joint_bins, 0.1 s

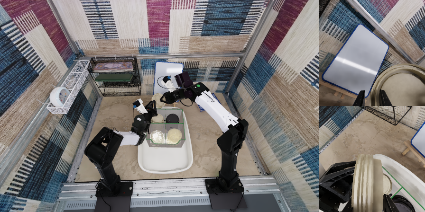R joints 31 112 120 -53 -23 2, 413 15 299, 35 67 -65, 68 -66 -31, 29. L joints -32 100 43 69 -13 -37, 429 82 255, 93 -32 18, -35 -69 63, 20. Camera -138 43 891, 64 0 -77, -3 -100 -2

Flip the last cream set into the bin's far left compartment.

128 128 127 129 128 128 43 128 128 128 128 128 128 57
